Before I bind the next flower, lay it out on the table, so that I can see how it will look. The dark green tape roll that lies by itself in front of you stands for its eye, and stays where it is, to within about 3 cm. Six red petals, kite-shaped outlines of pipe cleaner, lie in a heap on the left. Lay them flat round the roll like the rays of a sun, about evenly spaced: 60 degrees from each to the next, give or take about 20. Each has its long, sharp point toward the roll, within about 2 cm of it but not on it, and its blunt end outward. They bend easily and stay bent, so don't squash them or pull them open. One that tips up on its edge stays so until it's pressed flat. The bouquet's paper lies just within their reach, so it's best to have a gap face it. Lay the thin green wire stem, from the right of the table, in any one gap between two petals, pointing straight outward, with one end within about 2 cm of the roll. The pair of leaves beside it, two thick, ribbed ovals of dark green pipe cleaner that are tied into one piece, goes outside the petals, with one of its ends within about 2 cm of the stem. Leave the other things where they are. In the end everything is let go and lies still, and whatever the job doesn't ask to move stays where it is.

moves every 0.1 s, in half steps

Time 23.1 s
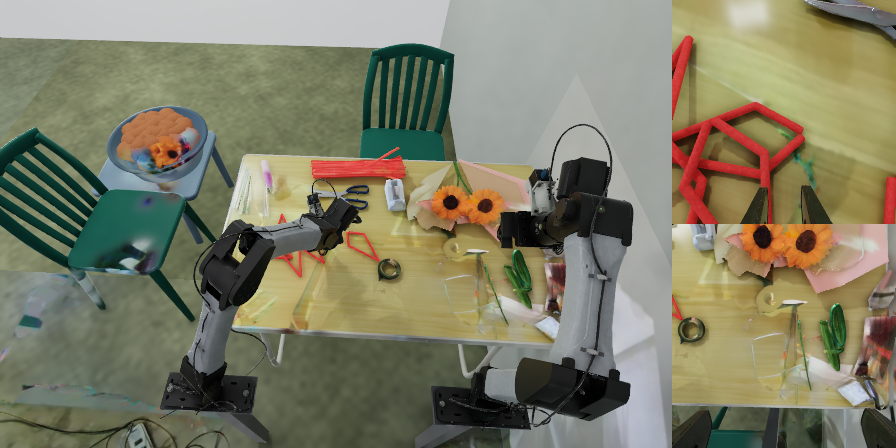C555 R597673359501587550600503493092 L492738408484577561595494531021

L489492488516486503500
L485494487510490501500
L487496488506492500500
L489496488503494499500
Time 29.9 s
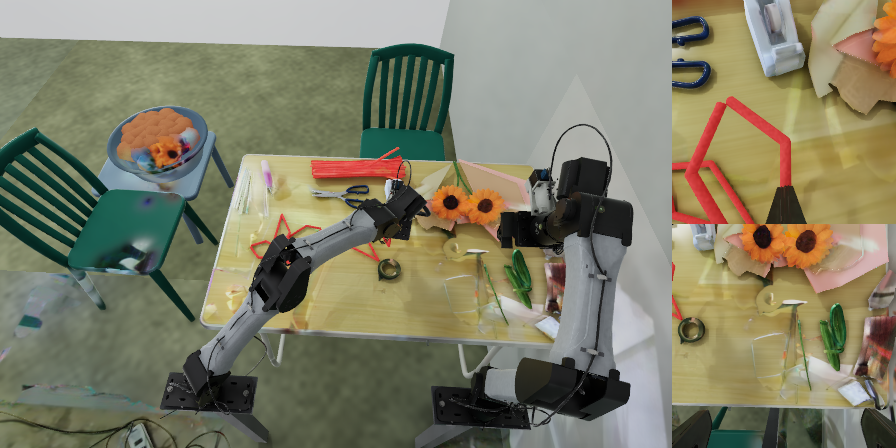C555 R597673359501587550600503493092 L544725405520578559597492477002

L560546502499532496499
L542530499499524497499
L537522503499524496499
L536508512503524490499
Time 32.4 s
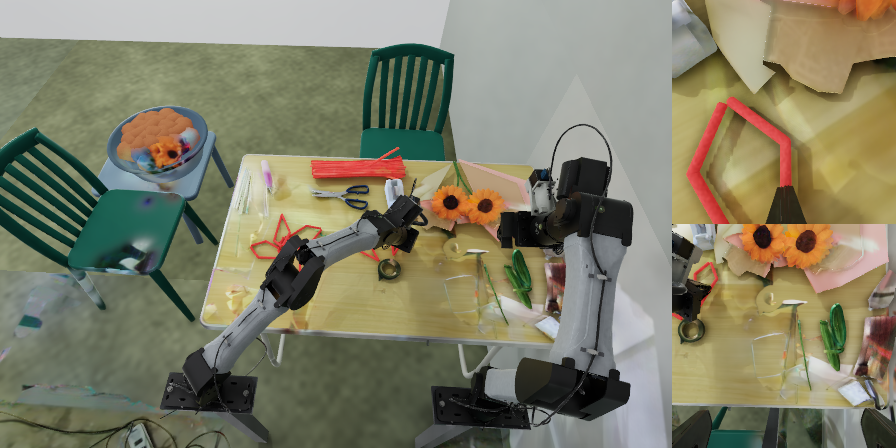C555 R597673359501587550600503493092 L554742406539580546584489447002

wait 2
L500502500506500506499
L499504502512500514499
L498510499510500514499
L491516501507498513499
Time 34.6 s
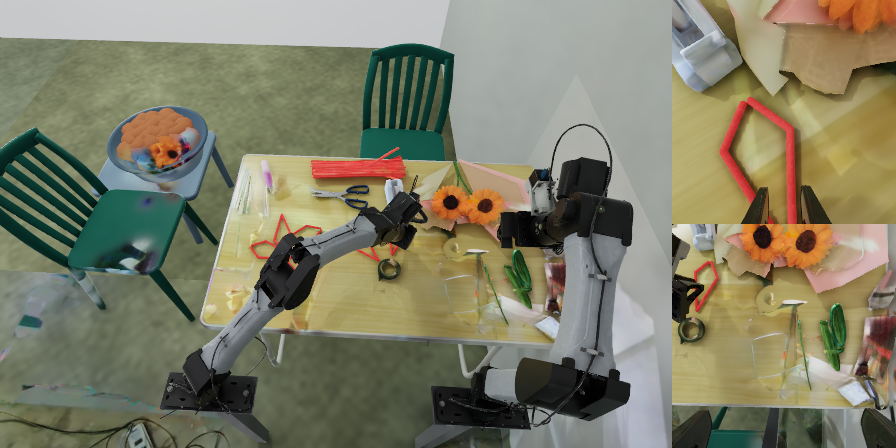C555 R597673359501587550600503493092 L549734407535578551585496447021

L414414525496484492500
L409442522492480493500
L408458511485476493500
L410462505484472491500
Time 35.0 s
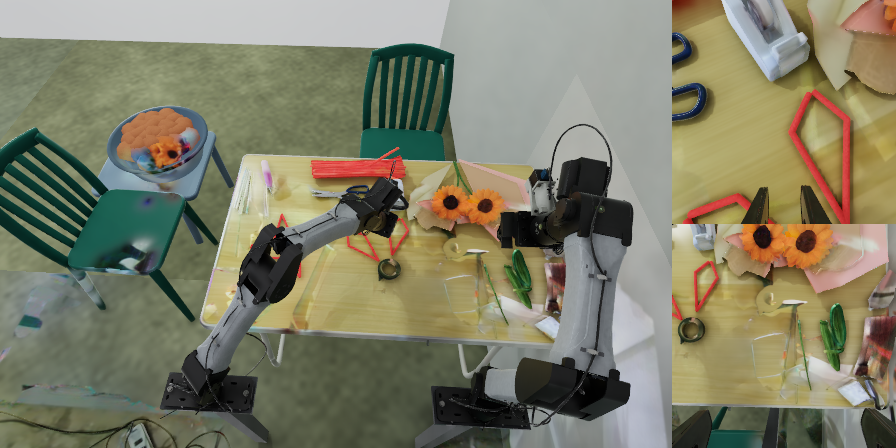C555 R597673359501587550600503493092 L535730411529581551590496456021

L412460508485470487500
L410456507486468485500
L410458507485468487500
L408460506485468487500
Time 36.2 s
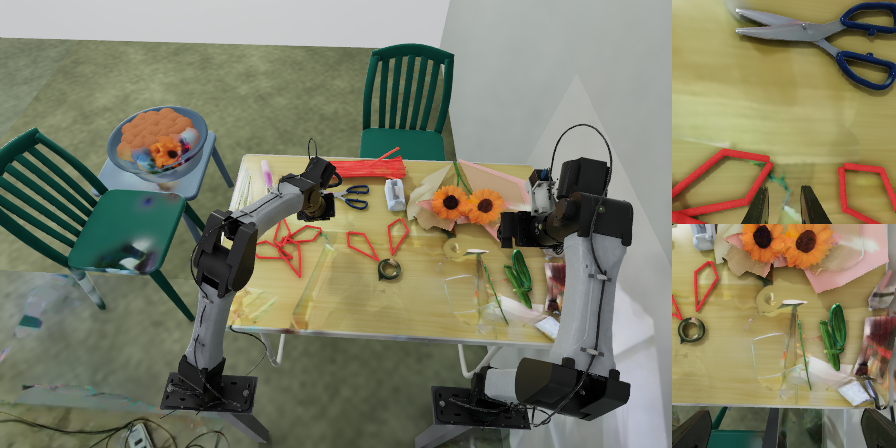C555 R597673359501587550600503493092 L492727417514590542598483504021

L415474498489470482500
L415478498490468480500
L418480495490470480500
L446478493493478483500
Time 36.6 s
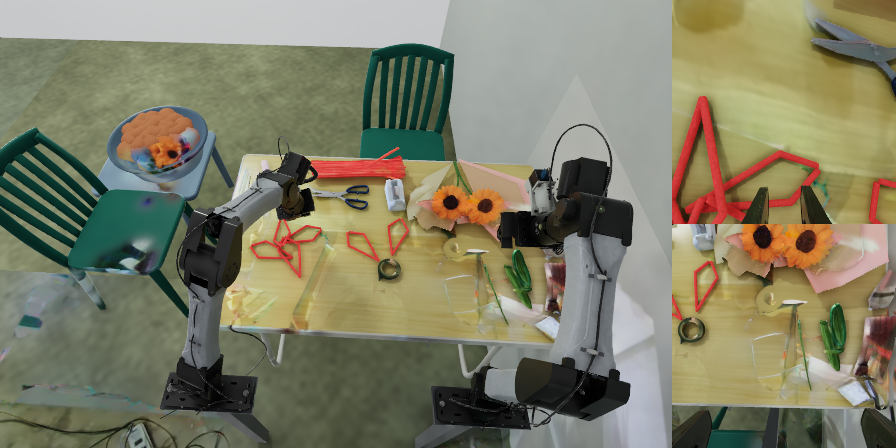C555 R597673359501587550600503493092 L478728420512591539595478521021

L459486491495480484500
L466492487495482484500
L468496488495482484500
L466490494497480484500
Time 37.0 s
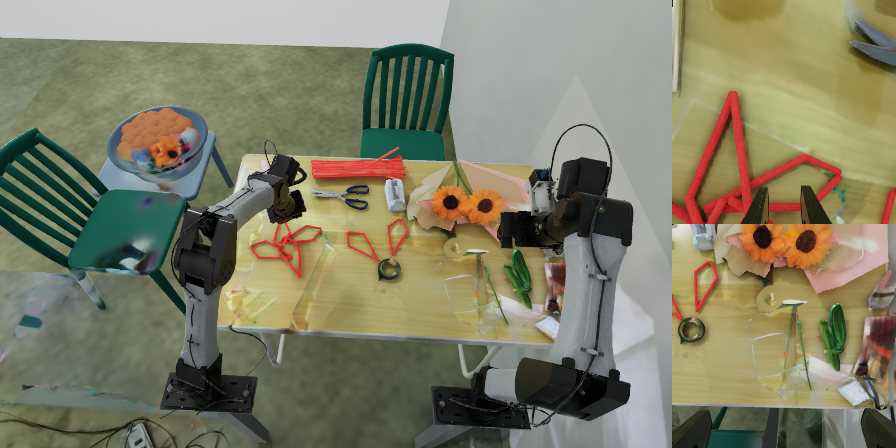C555 R597673359501587550600503493092 L473731419512592536592476530021

L472486495499482485500
L481482494500486487500
L488482492500488487500
L492484493500486487500
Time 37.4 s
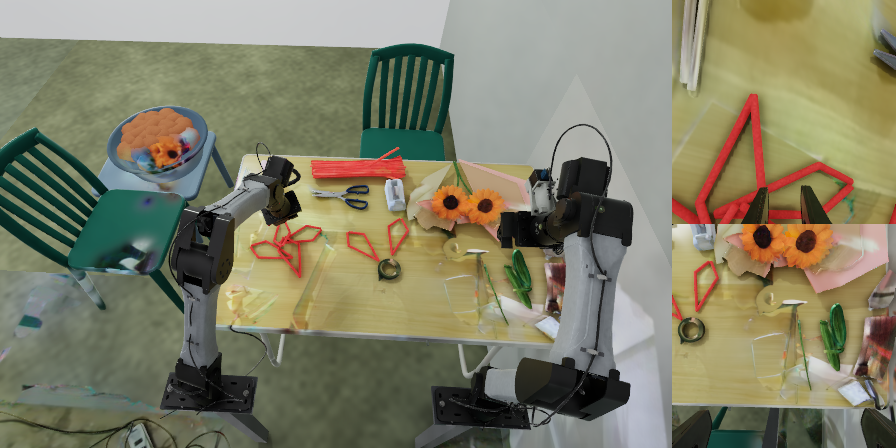C555 R597673359501587550600503493092 L470733419512593535590474536021

L492488493500486487500
L492492493500484487500
L492492491498484487500
L492488491499488489500
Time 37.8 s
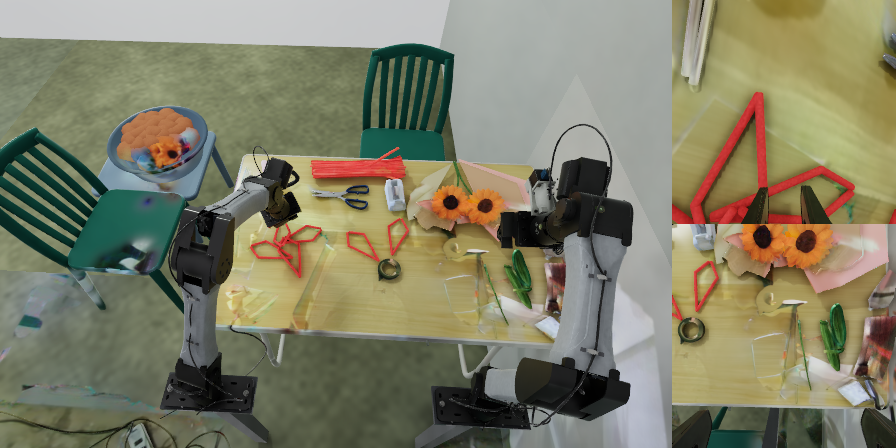C555 R597673359501587550600503493092 L470734419513593536587472540021

L494484494499492489500
L494484494501494492500
L494482494501494492500
L494482494501496492500
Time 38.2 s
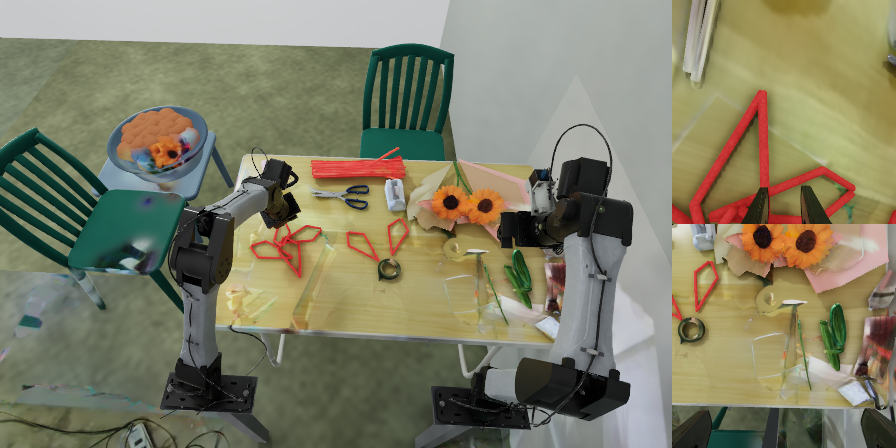C555 R597673359501587550600503493092 L470735419514593535586471542021

L495480496502496494500
L498480499
L503488499
hold
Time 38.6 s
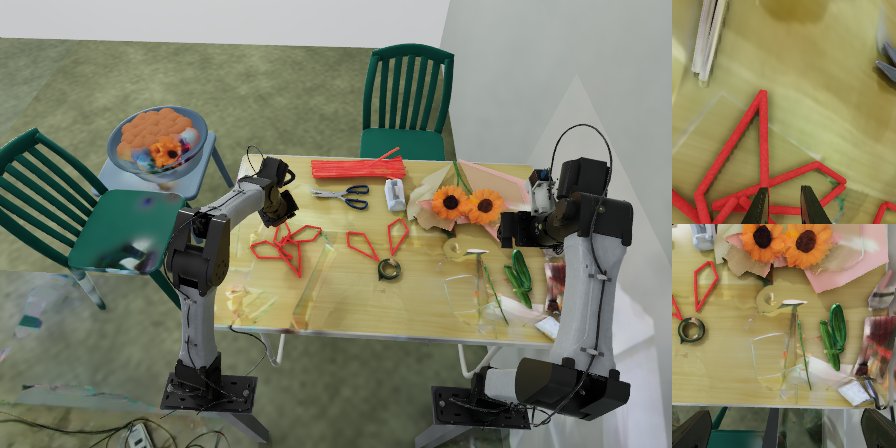C555 R597673359501587550600503493092 L469732419515592536584469543021

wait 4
L501514498497500501500
L499524497495500503500
L499532496493500502500
L499536496491500503500
L500542494491500503500
L498548493489500503500
L498552493488500505500
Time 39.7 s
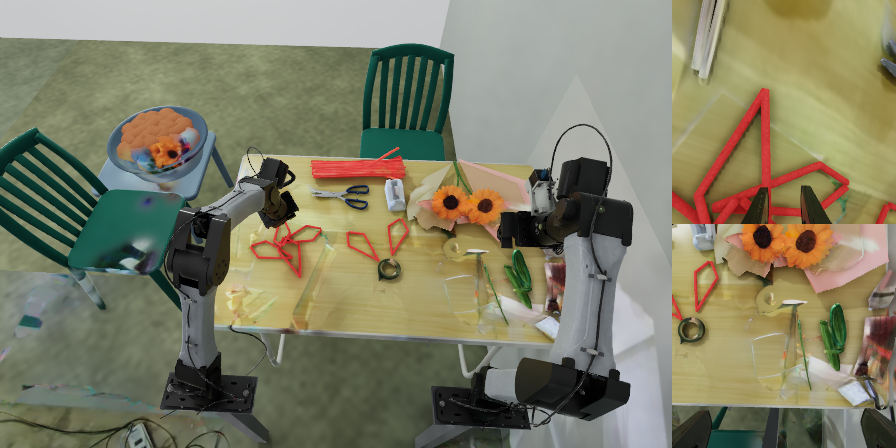C555 R597673359501587550600503493092 L469733419515592536584469544021

L499554491486500504500
L498550493488500505500
L498540493491500503500
L499534496492500504500
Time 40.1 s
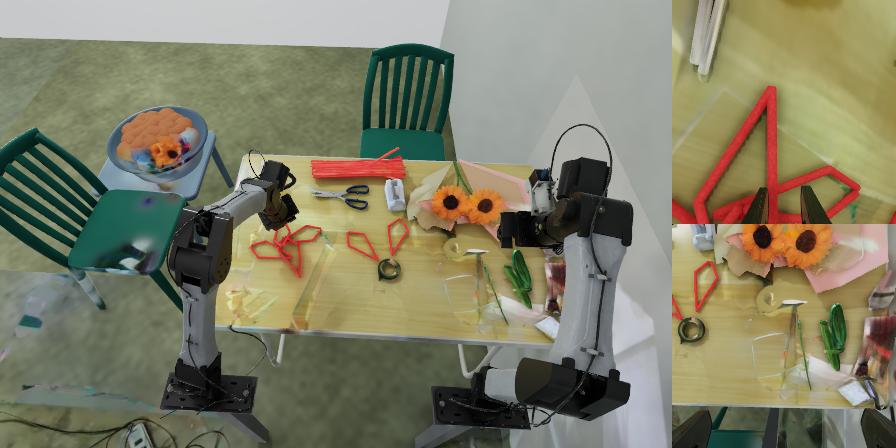C555 R597673359501587550600503493092 L469736418515593534585471544021

L499532496493502502500
L499532496493502502500
L499532496491500501500
L499528496493500502500
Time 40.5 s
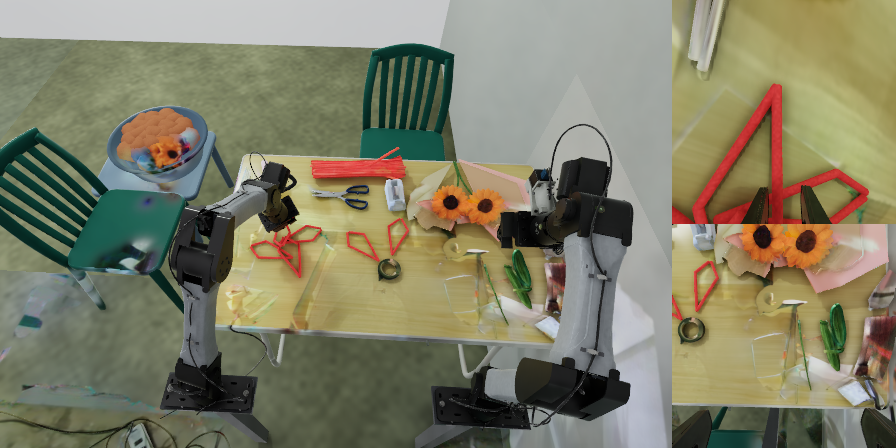C555 R597673359501587550600503493092 L469739418514594531585472545021

L501514498
L501500503
L501496503
L501496503
L501496503
L501496503
L501496503
L501496504
L501496504
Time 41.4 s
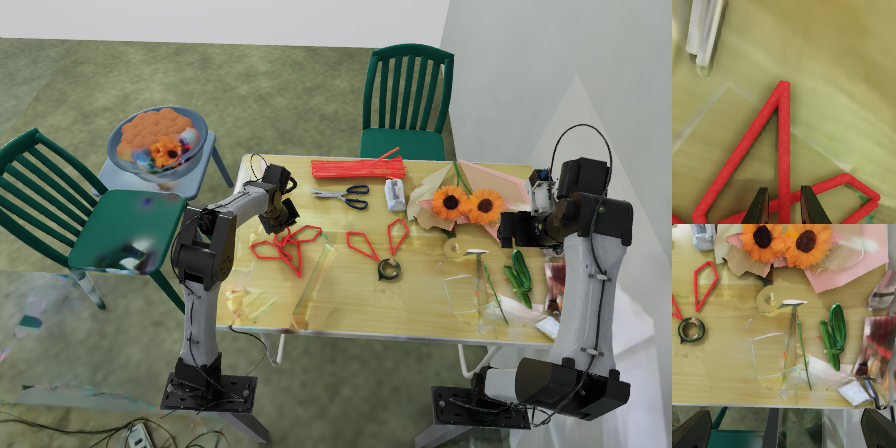C555 R597673359501587550600503493092 L469740417514594530585473545021

L501496504
hold
hold
hold
L500500500500500500479
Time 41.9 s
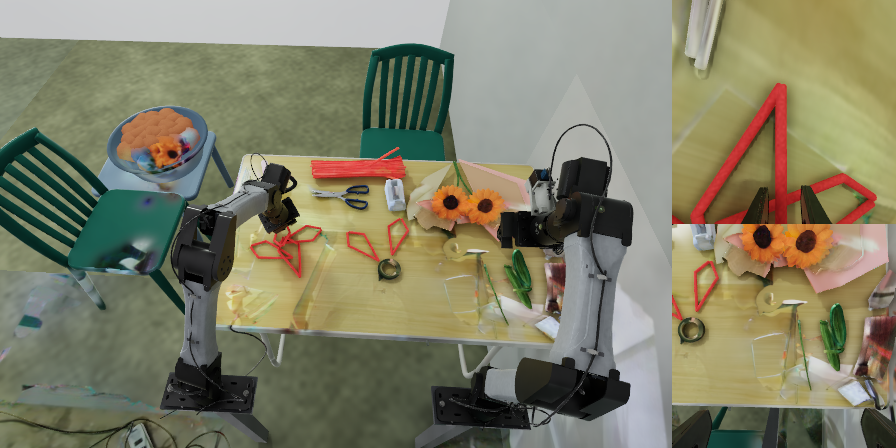C555 R597673359501587550600503493092 L469740418514594531585473545013

L500500500500500500479
L500500500500500500495
hold
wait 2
L501490503502500501499
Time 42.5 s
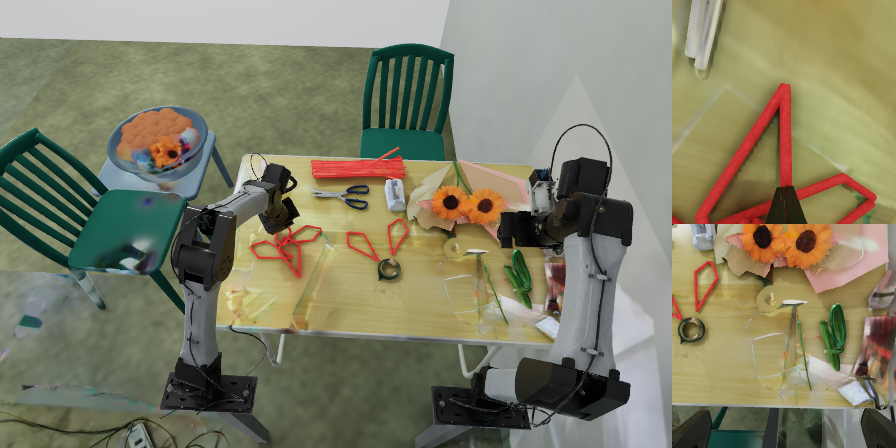C555 R597673359501587550600503493092 L469739418514594530585473545002

L501480504504500499499
L502462507509500497499
L503446509514500496499
L514420502513504500499
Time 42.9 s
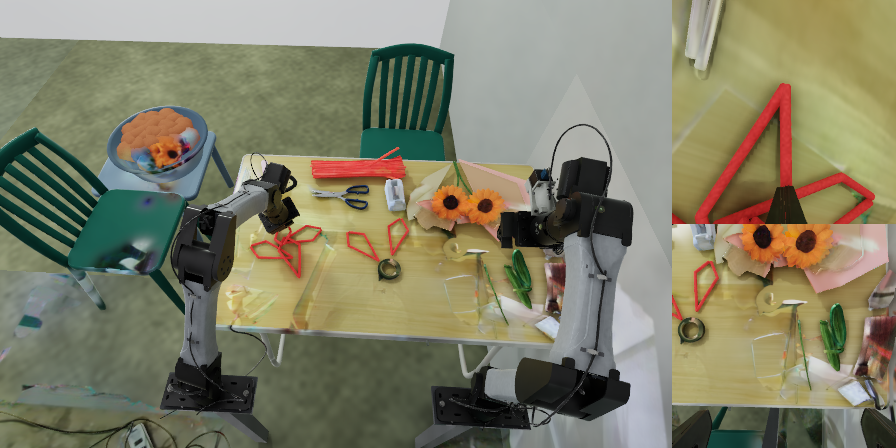C555 R597673359501587550600503493092 L469739417514594530585473545002

L527394496511506504499
L545396485515508505499
L565408474519510506499
L568432457515510511499
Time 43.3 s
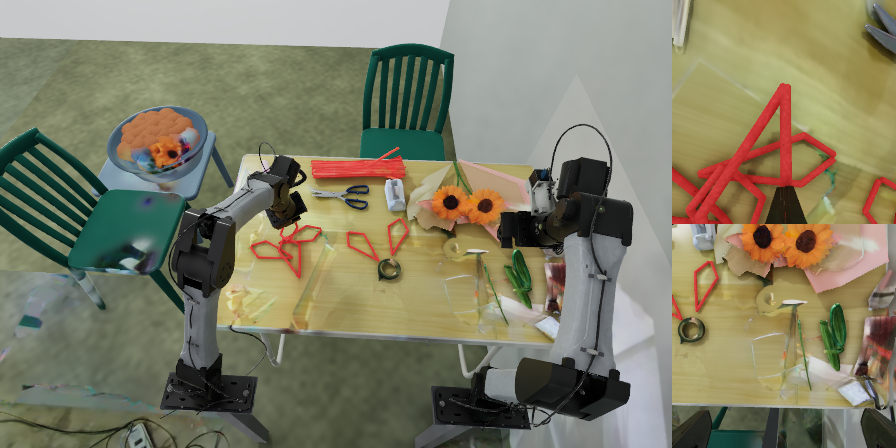C555 R597673359501587550600503493092 L477728413514594531588474540002

L540454467512504510499
L532464466511502512499
L535472457509502511499
L542474446508502513499
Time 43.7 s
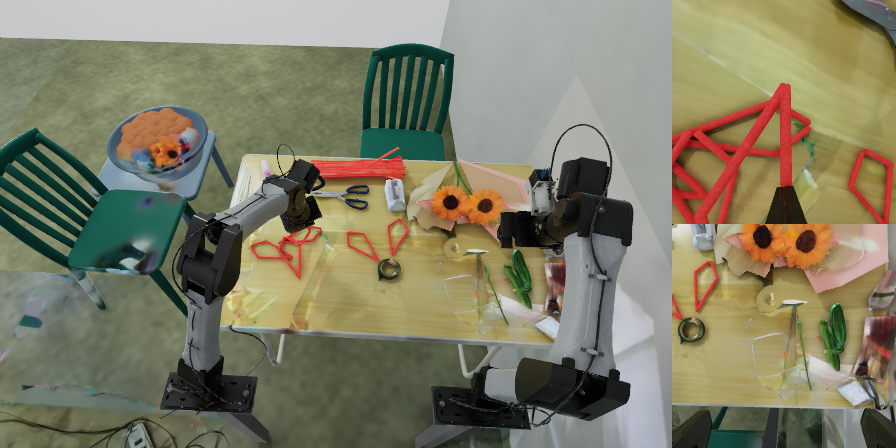C555 R597673359501587550600503493092 L486726408512594533591477535002

L534478452507502511499
L530482451507500511499
L532484447508500513499
L538482441508502515499
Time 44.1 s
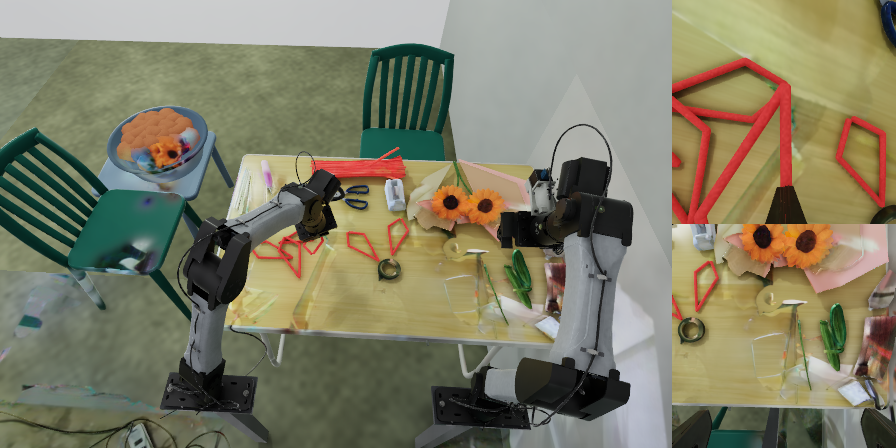C555 R597673359501587550600503493092 L495726400508594533593481531002

L530480453509502511499
L529478455509502511499
L534478454511500512499
L539478449513500512499
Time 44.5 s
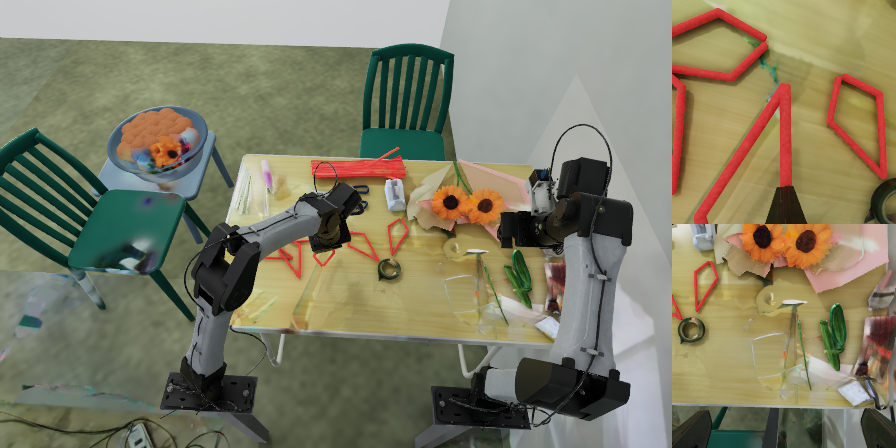C555 R597673359501587550600503493092 L503727391504595532595487527002

L536476465512502508499
L538476468512502508499
L544478468514502509499
L550484461513502511499
